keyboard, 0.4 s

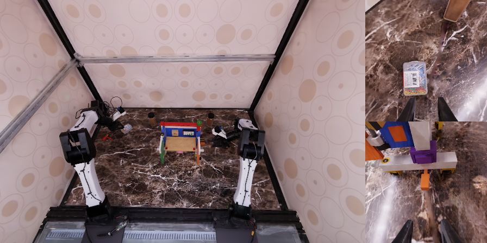R 190 852 535, -82 57 -3, 3 11 99, 36. L -413 793 632, 41 84 36, 69 -2 -72, 31. Camera 885, -1 77 64, 100 1 0

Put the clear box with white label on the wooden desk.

R> x1 L> a6 f7 w4 k1 q1 j1
